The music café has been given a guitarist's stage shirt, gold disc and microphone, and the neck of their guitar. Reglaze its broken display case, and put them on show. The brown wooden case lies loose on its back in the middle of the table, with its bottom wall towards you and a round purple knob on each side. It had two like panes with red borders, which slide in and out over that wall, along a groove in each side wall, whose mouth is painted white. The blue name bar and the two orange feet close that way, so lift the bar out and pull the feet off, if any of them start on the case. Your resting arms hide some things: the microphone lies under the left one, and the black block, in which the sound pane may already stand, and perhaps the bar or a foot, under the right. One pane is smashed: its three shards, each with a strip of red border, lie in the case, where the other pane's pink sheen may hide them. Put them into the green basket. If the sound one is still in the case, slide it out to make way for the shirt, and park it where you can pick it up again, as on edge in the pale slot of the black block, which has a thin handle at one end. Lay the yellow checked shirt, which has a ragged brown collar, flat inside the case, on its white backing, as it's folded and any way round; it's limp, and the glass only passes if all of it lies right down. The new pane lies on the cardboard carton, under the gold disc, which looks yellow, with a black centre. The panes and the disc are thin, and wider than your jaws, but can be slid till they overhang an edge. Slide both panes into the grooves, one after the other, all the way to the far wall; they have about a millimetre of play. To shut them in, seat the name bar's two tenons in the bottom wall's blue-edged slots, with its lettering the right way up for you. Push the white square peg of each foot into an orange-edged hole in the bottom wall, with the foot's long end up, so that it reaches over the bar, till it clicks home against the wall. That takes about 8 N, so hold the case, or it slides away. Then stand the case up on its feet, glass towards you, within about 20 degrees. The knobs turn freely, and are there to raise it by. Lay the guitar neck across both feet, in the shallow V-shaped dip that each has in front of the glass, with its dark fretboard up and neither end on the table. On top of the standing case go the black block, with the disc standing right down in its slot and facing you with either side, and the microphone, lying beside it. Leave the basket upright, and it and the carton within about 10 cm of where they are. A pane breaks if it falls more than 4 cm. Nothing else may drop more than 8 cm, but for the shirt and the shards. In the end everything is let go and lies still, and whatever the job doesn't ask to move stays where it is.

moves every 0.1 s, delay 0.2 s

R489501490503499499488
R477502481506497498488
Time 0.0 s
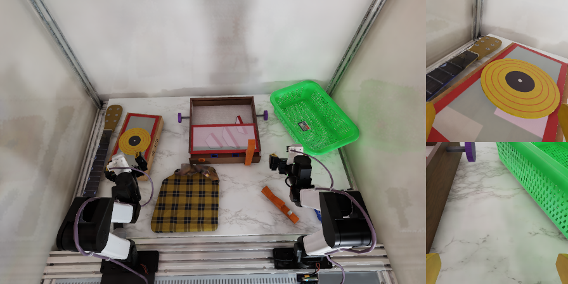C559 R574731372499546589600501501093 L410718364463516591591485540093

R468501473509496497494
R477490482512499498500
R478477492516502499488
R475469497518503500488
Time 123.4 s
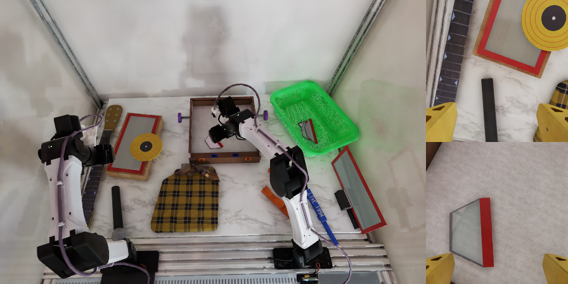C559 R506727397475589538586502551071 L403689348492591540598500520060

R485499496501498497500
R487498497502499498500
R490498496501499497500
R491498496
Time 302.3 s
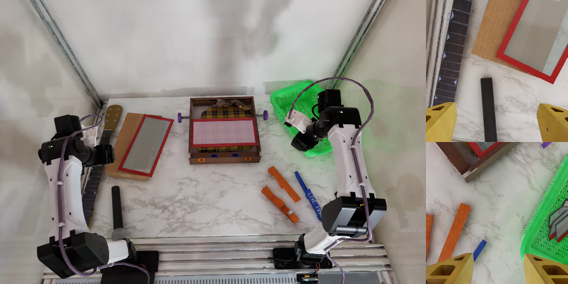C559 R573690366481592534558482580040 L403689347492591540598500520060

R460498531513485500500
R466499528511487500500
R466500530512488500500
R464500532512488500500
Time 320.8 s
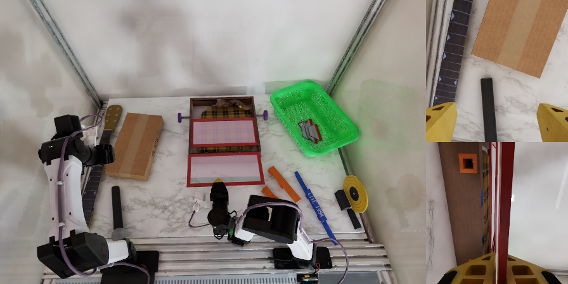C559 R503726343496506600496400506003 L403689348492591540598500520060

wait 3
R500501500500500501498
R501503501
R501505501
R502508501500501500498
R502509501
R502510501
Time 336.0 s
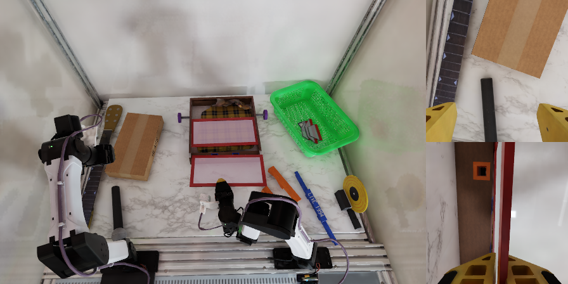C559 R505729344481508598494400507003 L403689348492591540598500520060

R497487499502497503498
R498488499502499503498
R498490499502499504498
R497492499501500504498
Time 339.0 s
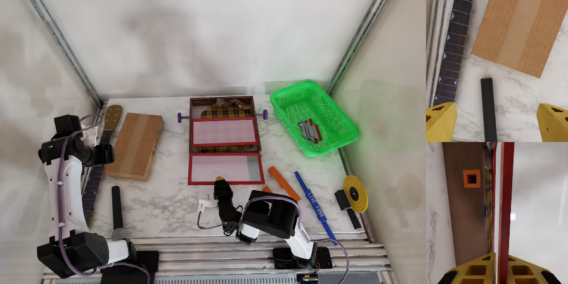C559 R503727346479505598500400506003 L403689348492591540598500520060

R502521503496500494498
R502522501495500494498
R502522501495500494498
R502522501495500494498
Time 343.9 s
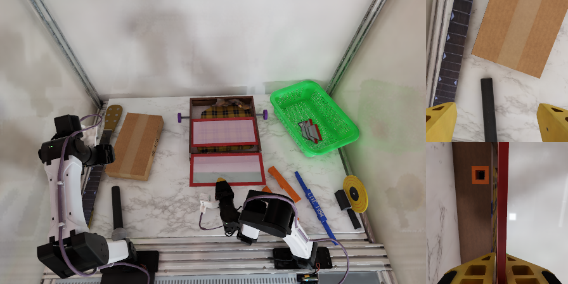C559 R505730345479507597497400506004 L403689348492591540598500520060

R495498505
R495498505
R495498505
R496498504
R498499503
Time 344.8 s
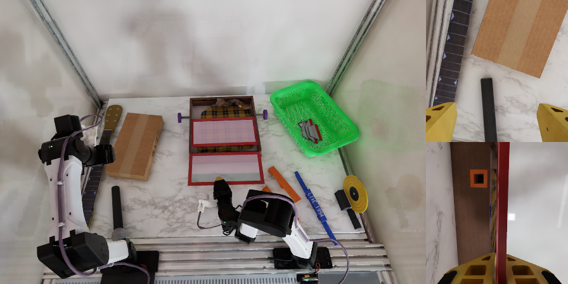C559 R503729346479507598496400506003 L403689348492591540598500520060

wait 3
R500499500
R501499501500501502498
hold
R500500502500501503498
hold
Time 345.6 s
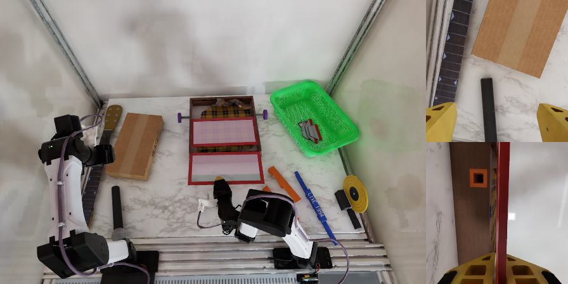C559 R503729347479507598497400506003 L403689348492591540598500520060

R500500502
hold
hold
hold
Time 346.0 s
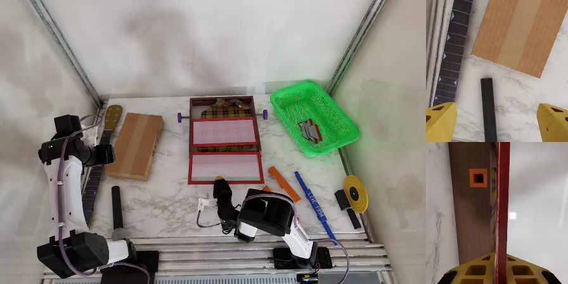C559 R503730347480506598498400506003 L403689348492591540598500520060

hold
R500500501
R499501503
R499500505
R499500506
R499499505
R499499505
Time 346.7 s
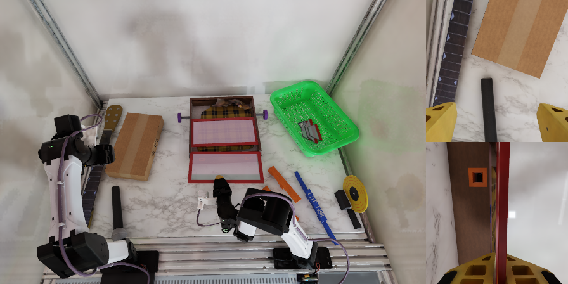C559 R503730348481506598498400506003 L403689348492591540598500520060

R499499503
R498499502
R498499500
R498499500
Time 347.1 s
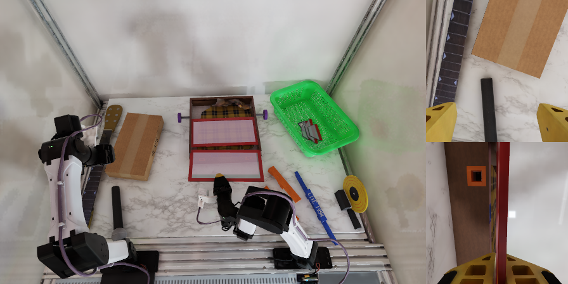C559 R503730350481506598498400506003 L403689348492591540598500520060

R498499500
R498499500
R498499500
R498499500
R498499499
R498499499
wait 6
R498499499500499501514
R498499499500499502509
R500498500501499503506
R502492502503500506500
R505492502503502505500
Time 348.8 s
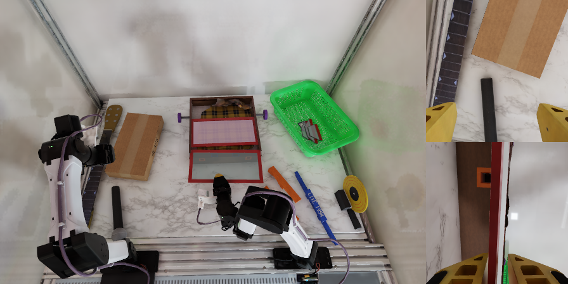C559 R503732350480509597495401509013 L403689348492591540598500520060

R509493503503504505500
R511494503503507504500
R512495504504510503500
R511495504504512502500
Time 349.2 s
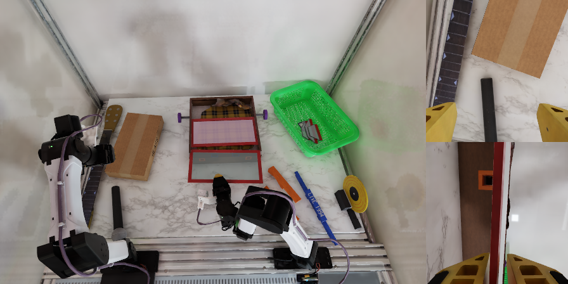C559 R502732350479510597495401509012 L403689348492591540598500520060

R511494504505514502500
R509492503505514502500
R509493502505513501500
R506495500504510501500
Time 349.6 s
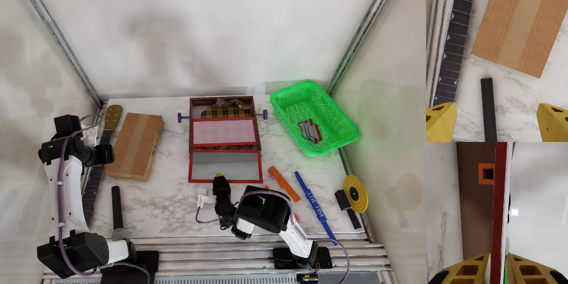C559 R504733351485509598495400508012 L403689348492591540598500520060

R505495500504507501500
R504496500503505501494
R504497500503504501494
R504496503503504502500
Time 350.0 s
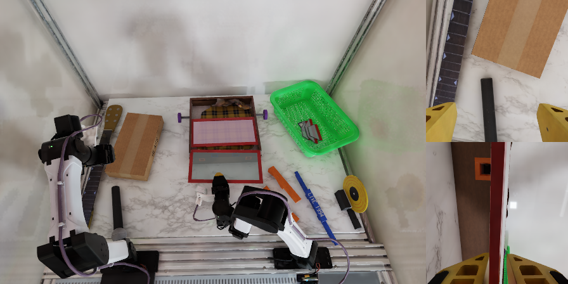C559 R504733352490507599496400507010 L403689348492591540598500520060

R504500505502503499500
R504500506502503499500
R503500507502503499500
R505499509502503500500
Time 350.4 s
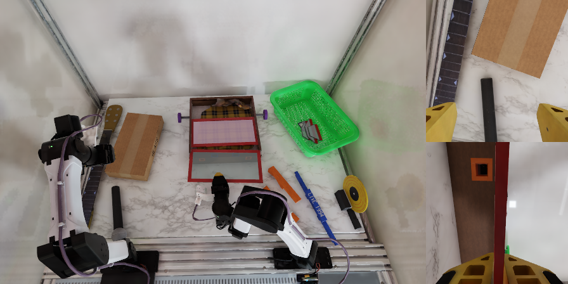C559 R503732352490506599497400506005 L403689348492591540598500520060

R506499510502503500500
R505500508502503500500
R505500505502503499500
R505500504501503499500
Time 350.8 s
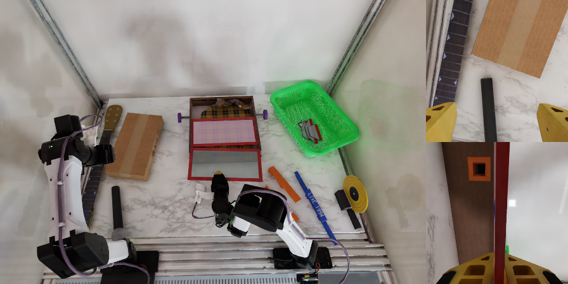C559 R503732354491506599498400505005 L403689348492591540598500520060

R505500503
R505500502
R505500502
R505500502
R504501502
R504500502
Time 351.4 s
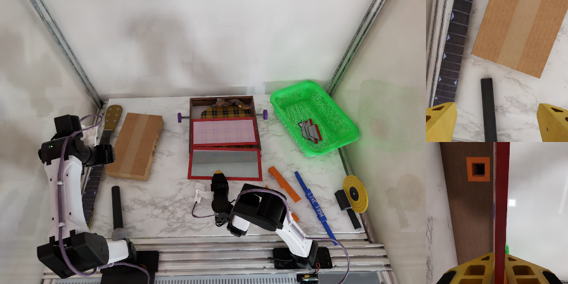C559 R503732354492505599498400505004 L403689348492591540598500520060

R504500501
R504500500
R504500500
R503500500500499501500
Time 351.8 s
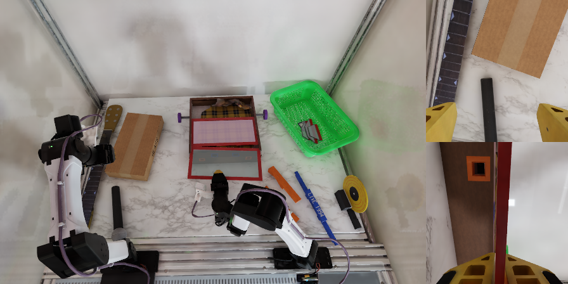C559 R503732355492505600497400505004 L403689348492591540598500520060

R503500499500497501500
R503500499500496501500
R504500498499496501500
R504500497499495500500
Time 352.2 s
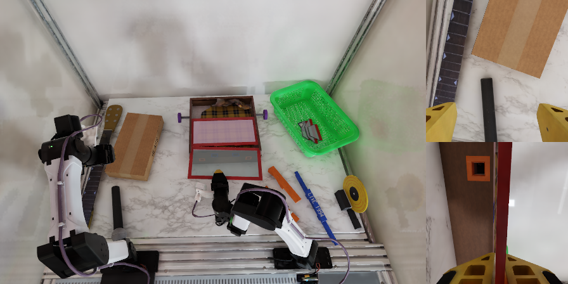C559 R503732355491505599497400505004 L403689348492591540598500520060

R504500496498495500500
R504500497498495500500
R504500499498496499500
R503500502498497499500
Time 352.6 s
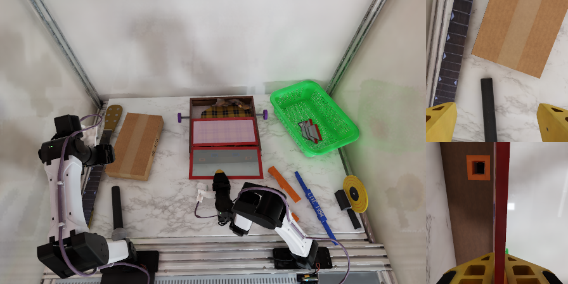C559 R504732355488505599498400505004 L403689348492591540598500520060

R503500504498498499500
R503500503
R503500504
R503499506498500499500
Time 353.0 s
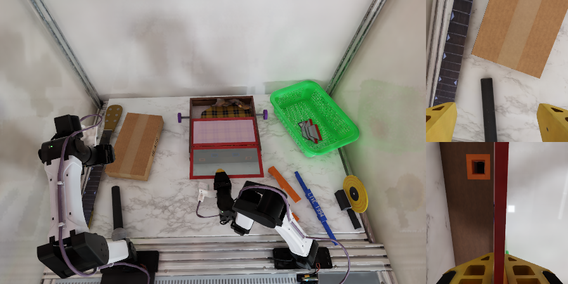C559 R505732356486505599498400505005 L403689348492591540598500520060

R502499505
R502499503
R502499502
R502499502
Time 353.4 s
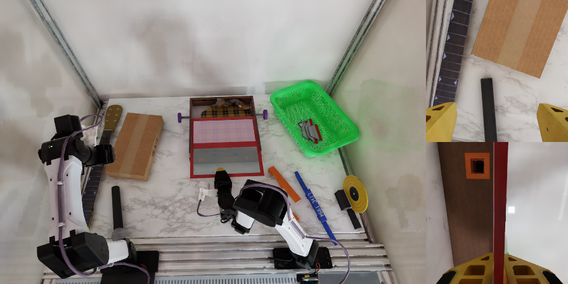C559 R505732357485505599498400505005 L403689348492591540598500520060

R502499502
R502499502
R502499501
hold
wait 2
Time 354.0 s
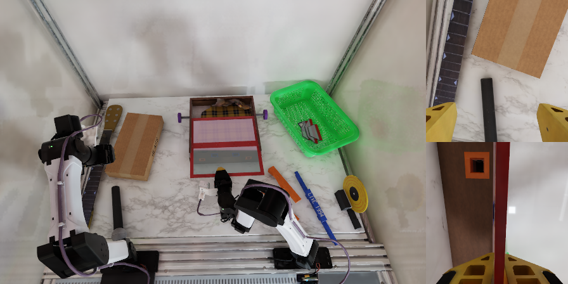C559 R505732358485506599497400506005 L403689348492591540598500520060

hold
hold
hold
R500501504
